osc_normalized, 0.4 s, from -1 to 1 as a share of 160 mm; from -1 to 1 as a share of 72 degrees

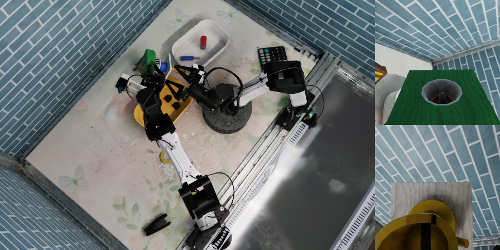R 425 -24 261, 96 13 25, 17 44 -88, 88. L 487 27 302, 68 -69 -23, -15 -45 88, 72. Camera 72 344 1417, 17 -21 -96, -79 -62 0

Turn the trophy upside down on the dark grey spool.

[-0.021, 0.001, -0.001, 0.001, -0.001, -0.002, -0.88, 0.262, 0.141, 0.110, -0.004, -0.016, 0.051, 0.34]
